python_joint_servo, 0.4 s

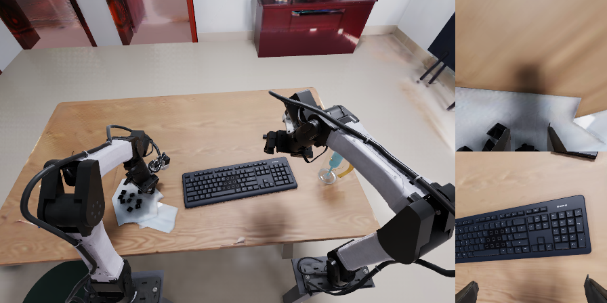R joints 20 84 81 -61 -3 26, 322 -180 214, 40 21 -89, -3 -97 -24, 91. L joints -6 107 71 -55 1 37, 324 277 35, -1 0 -100, -67 -74 1, 29. Camera -122 11 798, 61 -4 -79, -7 -100 -1
right.servo_j([0.352, 1.464, 1.421, -1.072, -0.047, 0.447])
right.gripper.move(0.091)
left.servo_j([-0.107, 1.860, 1.231, -0.961, 0.012, 0.641])
left.gripper.move(0.029)

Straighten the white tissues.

right.gripper.move(0.092)
left.servo_j([-0.114, 1.870, 1.214, -0.944, 0.008, 0.670])
left.gripper.move(0.030)
